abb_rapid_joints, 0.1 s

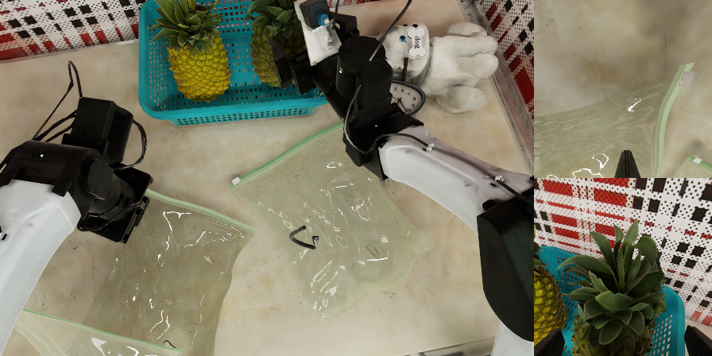R joints 17 120 78 32 1 -8, 589 -136 186, 95 25 -18, 28 -95 13, 94. L joints -20 111 92 -66 0 -77, 368 172 105, 9 -3 -100, 84 -54 9, 0. Camera 156 -4 754, 33 -5 -94, -19 -98 -1
T_ROB_R: MoveAbsJ [16.7,119.8,78.1,31.8,1.4,-8.1], vmax, fine, tool0;
T_ROB_R: g_MoveTo 93.7;
T_ROB_L: MoveAbsJ [-20.1,111.4,92.4,-65.7,-0.1,-77.4], vmax, fine, tool0;
T_ROB_L: g_MoveTo 0.0;

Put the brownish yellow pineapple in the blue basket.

T_ROB_R: MoveAbsJ [17.3,115.3,75.9,33.8,0.6,-7.0], vmax, fine, tool0;
T_ROB_R: g_MoveTo 94.6;
T_ROB_L: MoveAbsJ [-20.1,110.4,93.5,-67.5,0.1,-76.8], vmax, fine, tool0;
